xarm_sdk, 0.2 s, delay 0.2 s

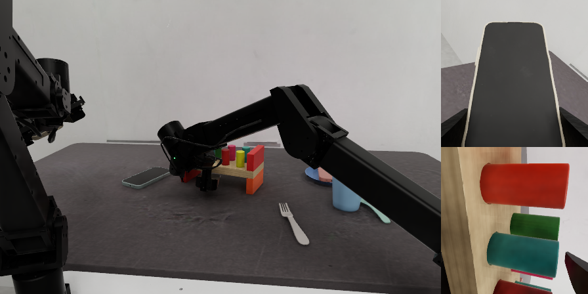R 476 90 76, 90 -33 -29, 28 -10 96, 87. L 311 480 194, 70 63 -34, 72 -60 35, 75. Camera -355 3 346, 96 10 -27, 10 -99 0
right.set_servo_cartesian([476.4, 90.4, 76.2, 107.1, 0.2, 70.0])
right.set_gripper_position(842)
left.set_servo_cartesian([311.0, 480.4, 194.4, 134.1, -60.8, 92.0])
left.set_gripper_position(722)

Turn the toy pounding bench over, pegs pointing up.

right.set_servo_cartesian([438.7, 103.4, 78.8, 107.2, 0.4, 70.4])
right.set_gripper_position(847)
left.set_servo_cartesian([319.6, 447.7, 190.3, 132.5, -53.8, 86.2])
left.set_gripper_position(327)
